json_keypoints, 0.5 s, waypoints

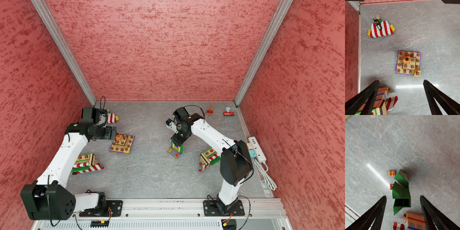R 326 -86 123, 18 21 -96, 76 -65 0, 68. L 324 305 191, 50 1 -87, -5 -100 -3, 90. Camera -122 -36 893, 63 -1 -77, -1 -100 1
{"right": {"points": [304.3, -111.0, 238.3, 292.8, -57.4, 122.9, 359.7, -113.9, 123.2]}, "left": {"points": [264.4, 304.4, 294.9, 321.9, 250.4, 189.2, 327.0, 359.8, 192.9]}}

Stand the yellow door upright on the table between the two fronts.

{"right": {"points": [308.9, -104.6, 219.1, 294.2, -52.2, 103.6, 361.5, -108.0, 102.8]}, "left": {"points": [264.2, 304.4, 294.8, 321.7, 250.2, 189.1, 326.9, 359.9, 192.8]}}
